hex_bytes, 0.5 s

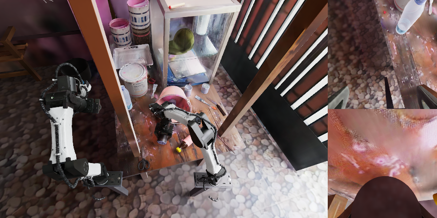R 10 928 406, -8 94 -32, 98 2 -21, 60. L -359 669 456, 3 88 48, 100 -1 -4, 93. Camera 973, 1 83 56, 100 -2 0

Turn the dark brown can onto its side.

80980580880B80A7FCCF280080080080080080000B
